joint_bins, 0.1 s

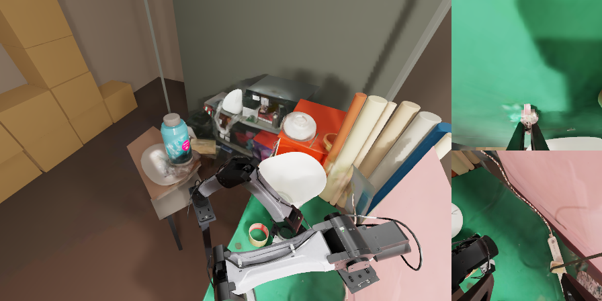R joints -13 76 98 -85 -7 -11, 269 -269 304, 45 2 -89, 0 -100 -3, 73. L joints -55 124 89 -57 -20 90, 277 -57 15, 27 23 -93, -57 82 4, 9. Camera -91 -337 888, 26 68 -69, 93 -36 0

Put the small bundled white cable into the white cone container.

128 128 128 128 128 128 93 129 122 137 117 134 121 0
